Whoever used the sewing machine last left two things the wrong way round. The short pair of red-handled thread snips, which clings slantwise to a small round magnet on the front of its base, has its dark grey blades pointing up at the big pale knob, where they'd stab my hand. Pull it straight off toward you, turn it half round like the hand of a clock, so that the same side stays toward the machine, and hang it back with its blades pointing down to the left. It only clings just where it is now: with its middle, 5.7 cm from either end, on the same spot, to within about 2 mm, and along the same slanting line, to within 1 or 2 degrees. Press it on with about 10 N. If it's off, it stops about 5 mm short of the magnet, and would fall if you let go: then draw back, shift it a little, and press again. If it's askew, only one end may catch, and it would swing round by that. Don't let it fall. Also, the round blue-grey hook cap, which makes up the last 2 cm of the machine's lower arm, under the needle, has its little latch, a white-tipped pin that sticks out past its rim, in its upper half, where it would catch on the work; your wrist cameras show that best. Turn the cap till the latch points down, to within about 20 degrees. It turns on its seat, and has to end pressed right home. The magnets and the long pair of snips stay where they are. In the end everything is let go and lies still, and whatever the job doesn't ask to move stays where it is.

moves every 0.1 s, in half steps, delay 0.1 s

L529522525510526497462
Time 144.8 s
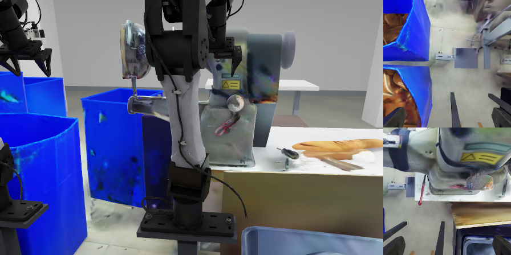C518 R518523447507588547599499488092 L380525463504589546600501491092

L557542551519550492462
L583554572533574490480
L602540588549590486500
L608524593563596486500
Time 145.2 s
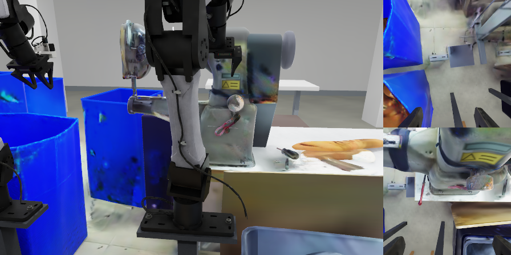C518 R518523447507588547599499488092 L386538467515588544596497473055

L610512595573600485500
L610506591579600486500
L610504587581600486500
L605506582583598488500
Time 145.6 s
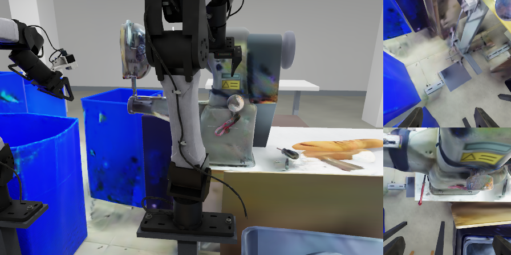C518 R518523447507588547599499488092 L399547478542575551576502435055

L604502572585596487500
L598496560591592489500
L595490551595590486500
L588488540597588486500
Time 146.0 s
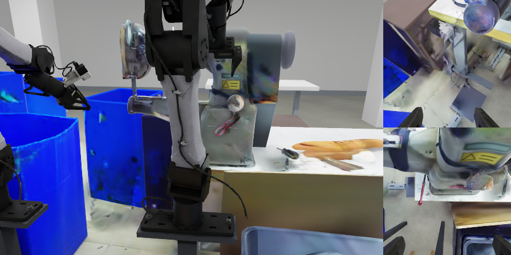C518 R518523447507588547599499488092 L411555489567556549545523414055

L583486532599586486500
L577484521601582486500
L574482511603580485500
L567480502605576485500
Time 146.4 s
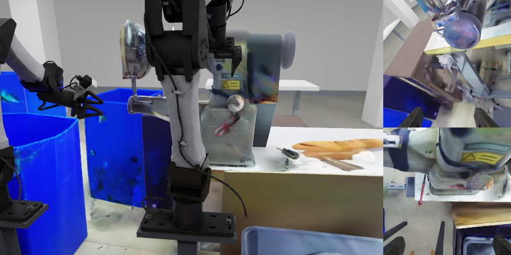C518 R518523447507588547599499488092 L421559497585534539515556418055

L562478498607572485500
L552470496603566483500
L546464494599560484500
L533462492579548486500
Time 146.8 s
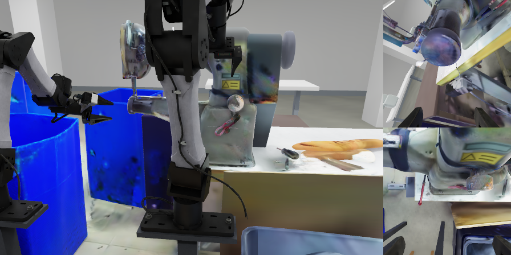C518 R518523447507588547599499488092 L429562499596516523499585447055

L525468489561538490500
L517474488539528493500
L513480488526520495500
L511488489514516496500
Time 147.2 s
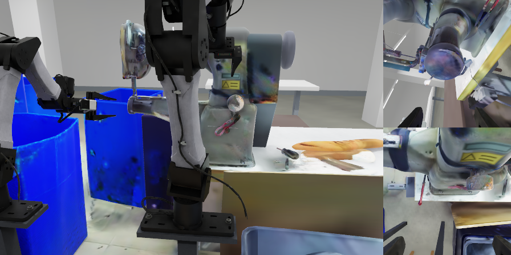C518 R518523447507588547599499488092 L431558499599508513496596472055

L511494491508514497500
L509496493504512498500
L509498493500512496500
L507502493498508496500
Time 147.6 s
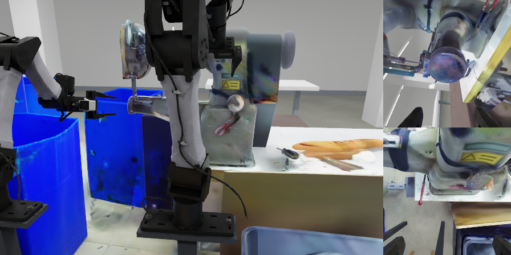C518 R518523447507588547599499488092 L432557498599506510496598478055

L505502493496506499500
L501498496
L500496498
hold
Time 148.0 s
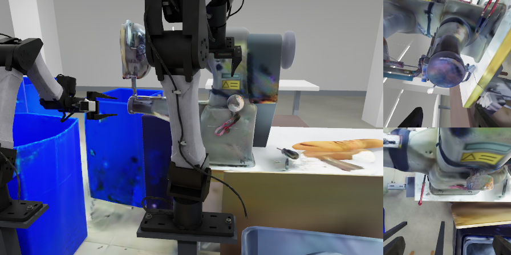C518 R518523447507588547599499488092 L433557498600505506496597478055

hold
hold
L498496502
L500496502
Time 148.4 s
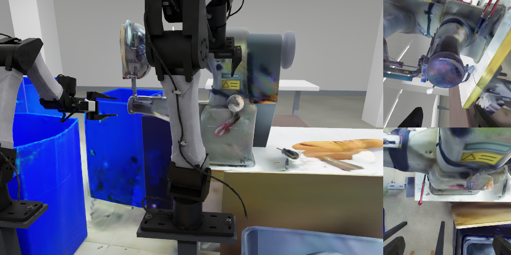C518 R518523447507588547599499488092 L433558497600505506496597477055

L500496502
hold
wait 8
L522496495502506498500
L543494491501512496500
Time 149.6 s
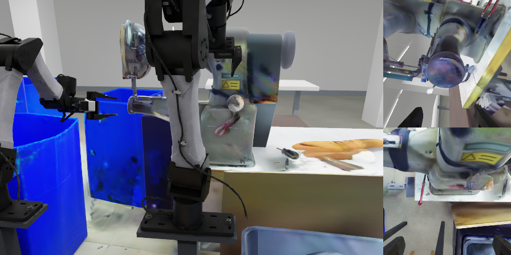C518 R518523447507588547599499488092 L433557498600505506496597477055

L555496489501516494500
L557502489499518492500
L542512495497514492500
L528510497497512494500
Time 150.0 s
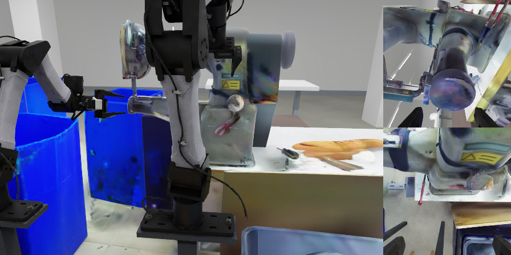C518 R518523447507588547599499488092 L441556496600503498497598478055

L516502496500508496500
L510500497502506498500
L506506497
L504516498
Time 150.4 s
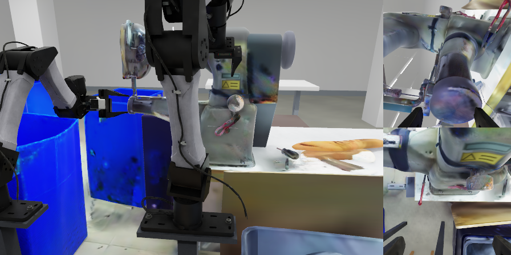C518 R518523447507588547599499488092 L444554496600501494498598479055

L504518500
L504518500
L502518500
L502518500
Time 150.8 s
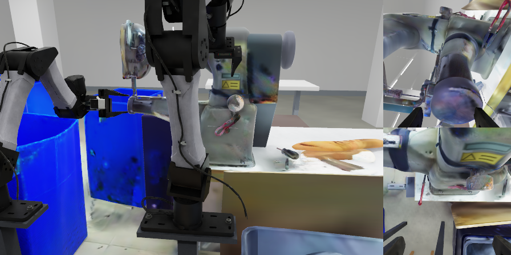C518 R518523447507588547599499488092 L444554496600500494498598480055

L502516500494500501500
L502516500492500501500
L502512500494500501500
L502506498
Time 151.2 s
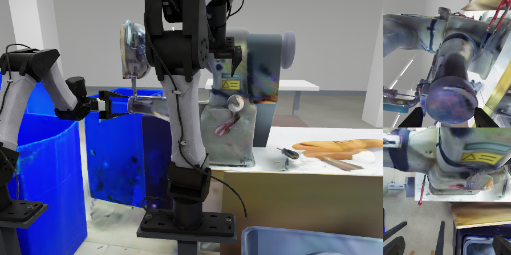C518 R518523447507588547599499488092 L444556496600500493498598480055

hold
hold
L502500498476500501500
L500500498456500503500
L500500498422500506500
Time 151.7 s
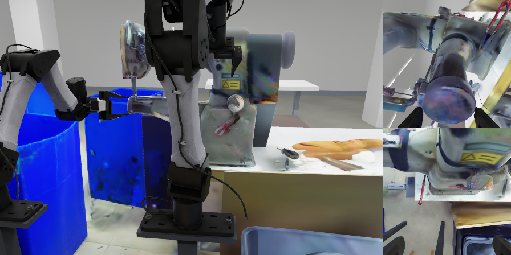C518 R518523447507588547599499488092 L444556496600500493498597474055

L502500498396500509500
L502500498374500509500
L502500498364500511500
L501498496356500512500
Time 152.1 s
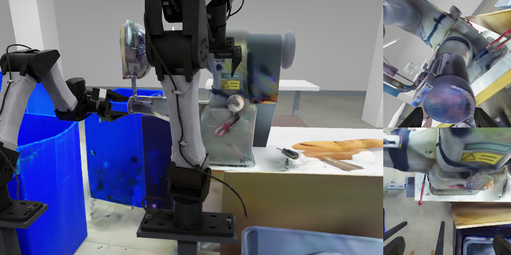C518 R518523447507588547599499488092 L444557496600501493495574433055

L501498496354500512500
L501498496350500512500
L501496496348500511500
L501496496348500511500
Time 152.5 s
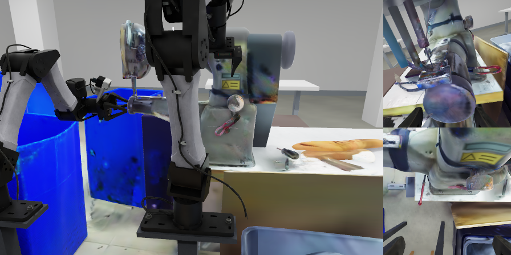C518 R518523447507588547599499488092 L444557495600501492492516402055

L501494496350500510500
L502496498354500512500
L502496498356500512500
L502496498378500509500
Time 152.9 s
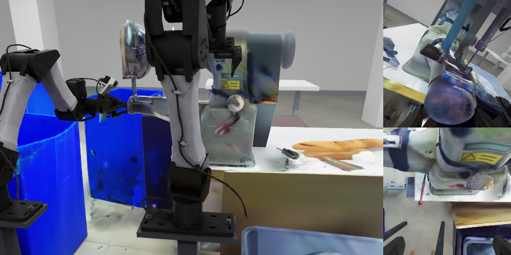C518 R518523447507588547599499488092 L444557495600501492494445417055

L502496498396500507500
L502494498432500504500
L502496498464500502500
L502496498488500499500
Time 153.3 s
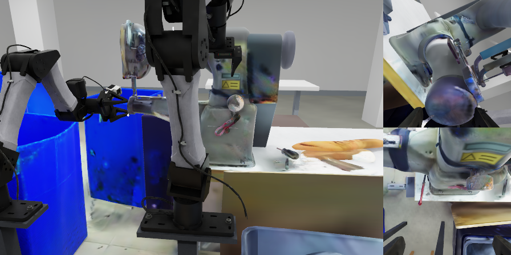C518 R518523447507588547599499488092 L444557495600501491497411454055

L502496498
L502494498
L502494498508500499500
L502496498508500499500
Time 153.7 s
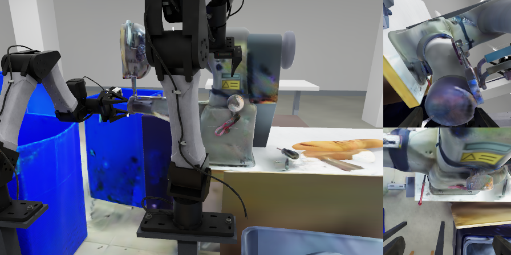C518 R518523447507588547599499488092 L444557494600500491497408460055

L502496498508500499500
L502496498508500499500
L502496498506500499500
L502496498506500499500
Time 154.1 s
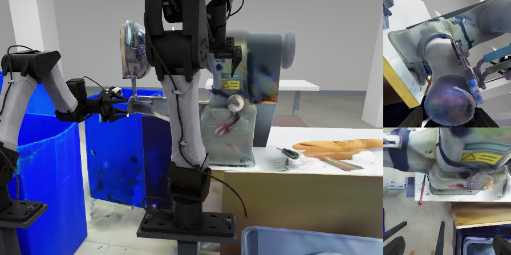C518 R518523447507588547599499488092 L444557494600500491497409460055

hold
hold
hold
L496498499512500499500
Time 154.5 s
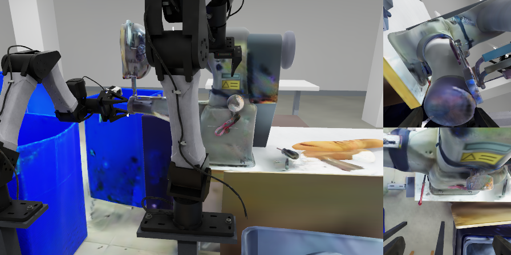C518 R518523447507588547599499488092 L444557494600500491497409458055

L492498499524500499500
L492498499522500499476
L492500499514500500476
L494500501504500500487
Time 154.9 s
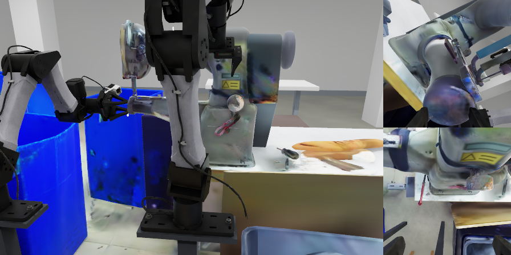C518 R518523447507588547599499488092 L444557494600500492496414449038

L498498500
L504498500
L508498501
L514498500494500501500
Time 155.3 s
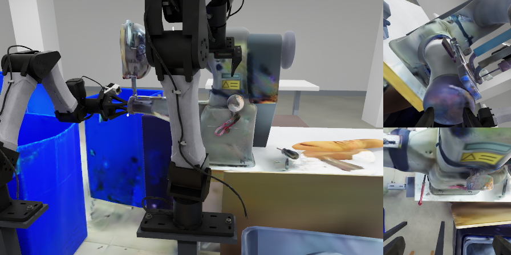C518 R518523447507588547599499488092 L444557494600500492496416446032

L518498500
L518498500494500501500
L516498500490500501500
L516498500490500501500
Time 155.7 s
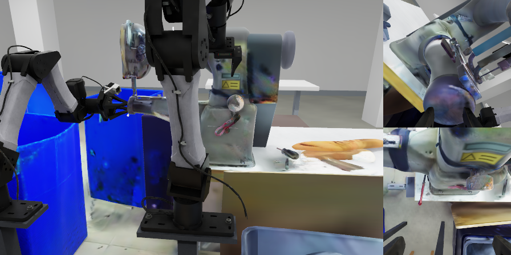C518 R518523447507588547599499488092 L444557494600500492496417444032

L516498498488500501500
L516498498488500501500
L516498498488500501500
L516498498488500501500
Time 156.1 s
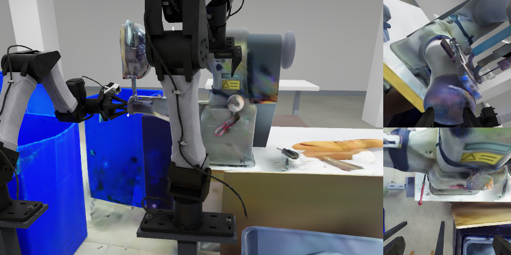C518 R518523447507588547599499488092 L444557494600500492496418443032

L516498498486500502500
L496498500486496502500
L476498503486492502500
L461496507486486502500
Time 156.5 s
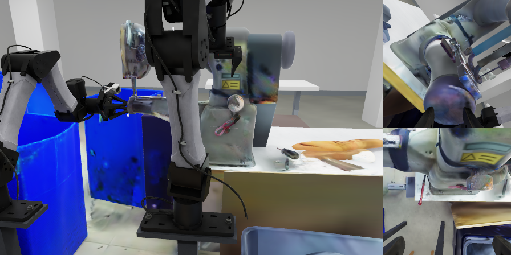C518 R518523447507588547599499488092 L444557494600500492496418443032

L445496509488482501500
L432484468490464501500
L420478425492448501500
L453466395498442502500
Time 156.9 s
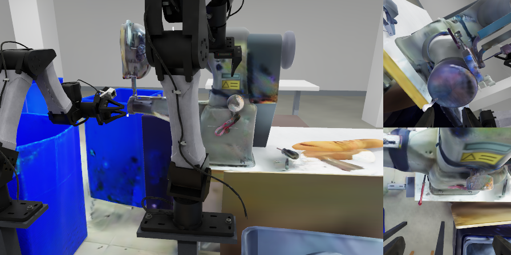C518 R518523447507588547599499488092 L440560488600501500501414450032

L491456396506440501500
L538468417504436501500
L574484426498434498500
L595488456491426493529
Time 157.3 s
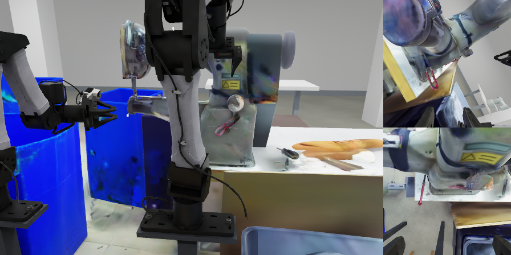C518 R518523447507588547599499488092 L443556464597503523514414452032

L597492484484416488529
L597494516473408477516
L591494539464400468500
L596492559458396455500
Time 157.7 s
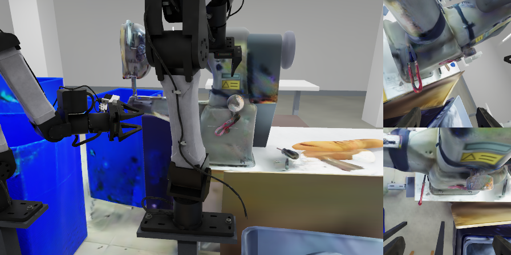C518 R518523447507588547599499488092 L467559449590506543524411461060

L603474570458394439500
L604462572460396424500
L593464567459402416500
L592478557461408410500
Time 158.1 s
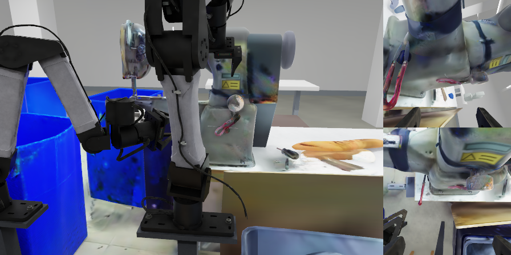C518 R518523447507588547599499488092 L492561450568502573518403486060

L594494545462416408500
L599516532465424410500
L600530524467430413500
L589536519472438423500
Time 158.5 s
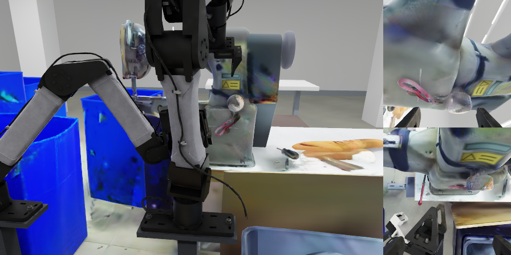C518 R518523447507588547599499488092 L516557452537490592473404500060

L581540516479444430500
L551538518484456452500
L529538519488466469500
L505532522491478493500
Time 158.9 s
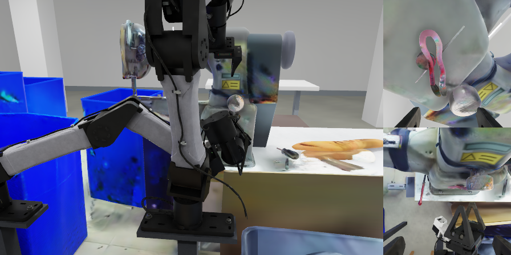C518 R518523447507588547599499488092 L532560451509489599436423498060

L497518523494486503500
L495516523496490513500
L499512522498494512500
L501510522499496512500
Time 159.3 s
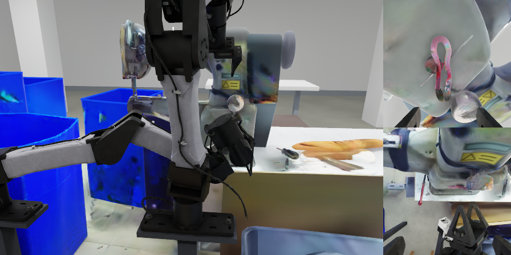C518 R518523447507588547599499488092 L532561451502492600431427495060

L501516522499498512500
L500514520499498510500
L502512514499498508500
L501510512
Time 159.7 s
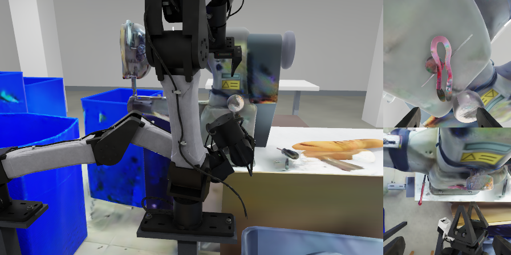C518 R518523447507588547599499488092 L532562452502492600435424496060

L499506512
L497502510
L497496506
L498494502
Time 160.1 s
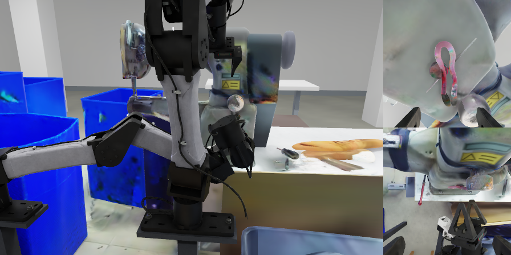C518 R518523447507588547599499488092 L532563453502493600437423495060

L500494498
L502494498
L502494498
L502494498
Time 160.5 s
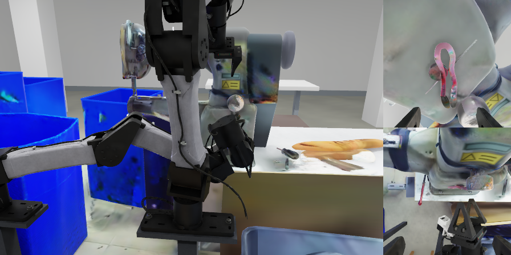C518 R518523447507588547599499488092 L532563453501493600436423495060

L502494498
L502494498
L502494498
L500494498
L500496498
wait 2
L502492518504504500481
L503488538508506499481
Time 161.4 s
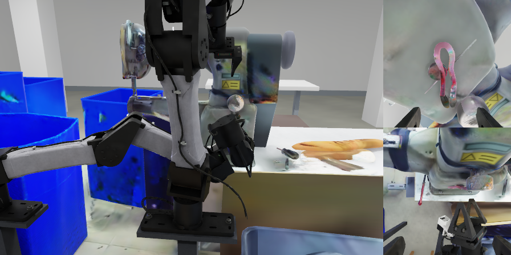C518 R518523447507588547599499488092 L532563453501492600436424495056

L504488550508506499489
L503490556508506499500
L504494546506506499500
L508496531506508499500
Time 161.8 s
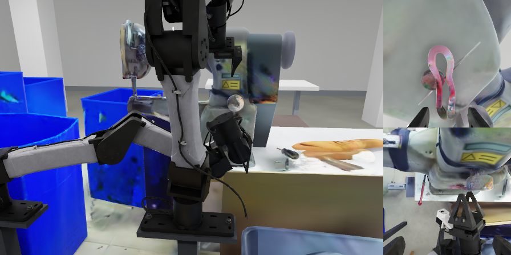C518 R518523447507588547599499488092 L532562460503490599435424494042

L510498517504508501500
L509500509502506502500
L507500509
L505502507
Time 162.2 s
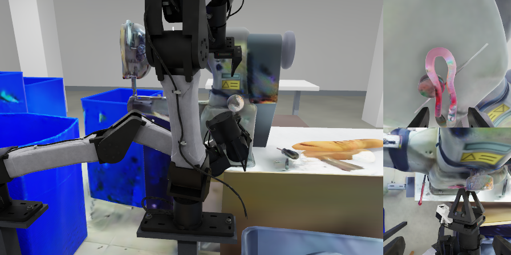C518 R518523447507588547599499488092 L533561462505488599434425494042

L503500508
L501498508
L501498508
L501500508
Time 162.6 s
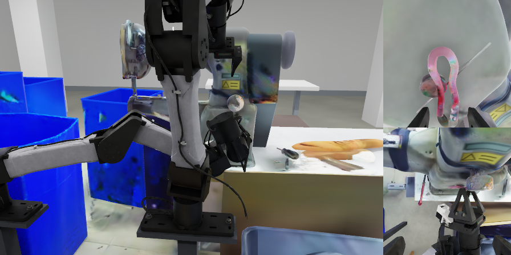C518 R518523447507588547599499488092 L533562462506488599434425495042

L501500506
hold
hold
hold
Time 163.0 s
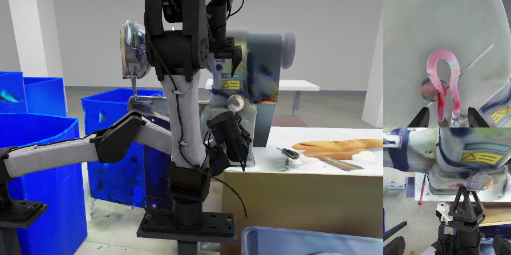C518 R518523447507588547599499488092 L533562463506488599435424495042

hold
L500498498500500500486
L500498498500500500486
L500498498500500500493
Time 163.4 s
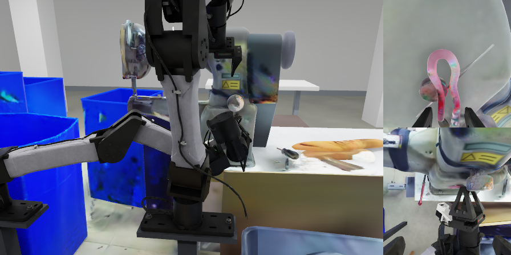C518 R518523447507588547599499488092 L533562463506488599435424495032

hold
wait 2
L500498498500500500493
L500500500500500500493
hold
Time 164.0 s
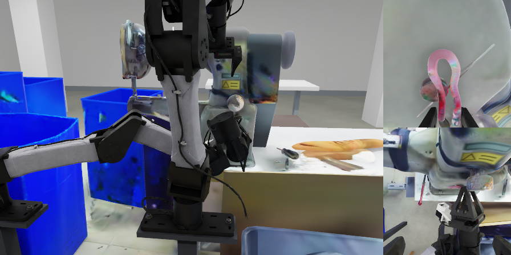C518 R518523447507588547599499488092 L533562463506488599436424495025

hold
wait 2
L498498498502500498492
L498498498502500498492
L498498498502500498492
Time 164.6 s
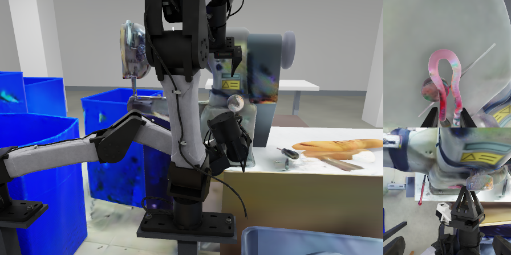C518 R518523447507588547599499488092 L533562463506488599436423495023

hold
hold
hold
hold
hold
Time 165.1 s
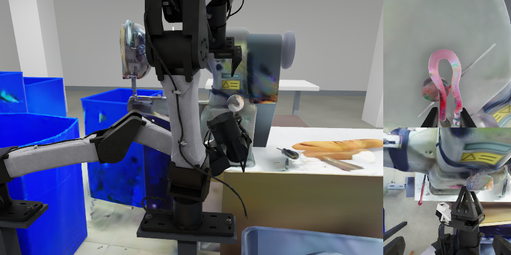C518 R518523447507588547599499488092 L533562463507488599436423495023

hold
hold
hold
hold
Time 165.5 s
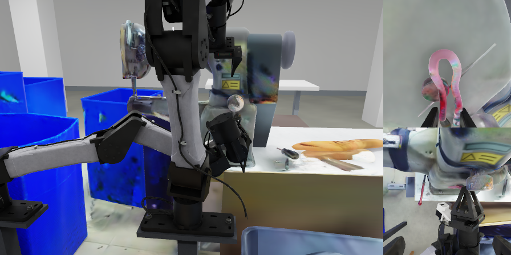C518 R518523447507588547599499488092 L533562463507487599436424495023

L498498500498498498489
hold
L497498492
L496498486498496498490
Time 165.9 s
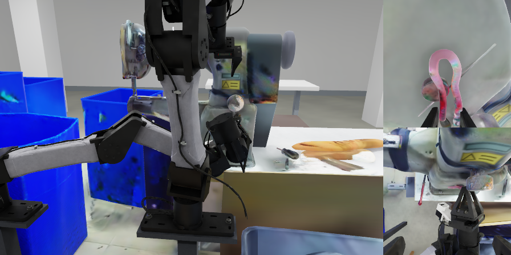C518 R518523447507588547599499488092 L533562463507487599436424495022

L493498477496494499490
L490498469494492499490
L491498457494492501490
L490498449492490501490
L493500461494494503490
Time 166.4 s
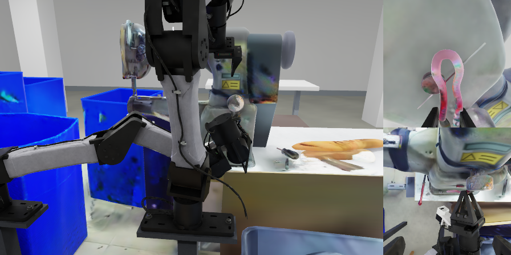C518 R518523447507588547599499488092 L532562459504488599434425494022

L497500474495496505490
L501502490497498506490
L501502496499498508490
L503500496499500508490
